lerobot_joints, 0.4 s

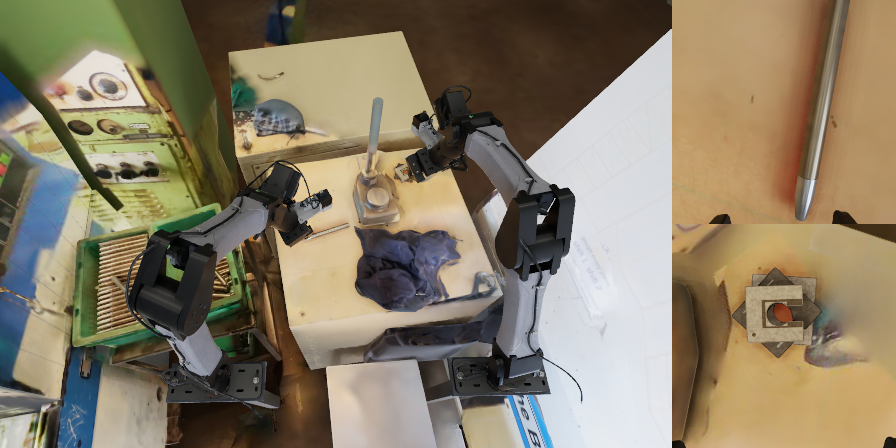R joints 12 124 111 -57 -5 -13, 489 -193 108, 31 16 -94, 43 -90 -1, 91. L joints -24 102 66 -33 11 36, 351 126 54, 25 -30 -92, -88 -47 -9, 48. Camera -89 45 908, 46 0 -89, -2 -100 -1
{"right_j1.pos": 11.8, "right_j2.pos": 124.1, "right_j3.pos": 111.3, "right_j4.pos": -57.4, "right_j5.pos": -4.6, "right_j6.pos": -13.1, "right_grip.pos": 99, "left_j1.pos": -24.1, "left_j2.pos": 101.7, "left_j3.pos": 66.3, "left_j4.pos": -32.6, "left_j5.pos": 10.7, "left_j6.pos": 36.4, "left_grip.pos": 52}

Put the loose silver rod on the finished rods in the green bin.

{"right_j1.pos": 11.8, "right_j2.pos": 124.1, "right_j3.pos": 111.3, "right_j4.pos": -57.4, "right_j5.pos": -4.6, "right_j6.pos": -13.1, "right_grip.pos": 100, "left_j1.pos": -26.0, "left_j2.pos": 104.4, "left_j3.pos": 70.8, "left_j4.pos": -36.8, "left_j5.pos": 12.9, "left_j6.pos": 38.8, "left_grip.pos": 53}
